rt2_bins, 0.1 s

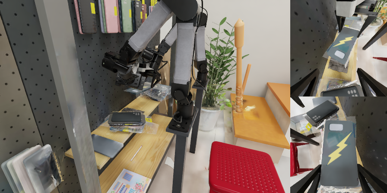R 290 -17 144, 17 58 -80, 96 -27 1, 82. L 294 145 187, 26 -72 -64, -96 -23 -13, 92. Camera -101 809 448, 40 -83 -39, -90 -43 -1

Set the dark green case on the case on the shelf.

0 130 131 128 128 128 135 58 129 125 128 128 128 125 0
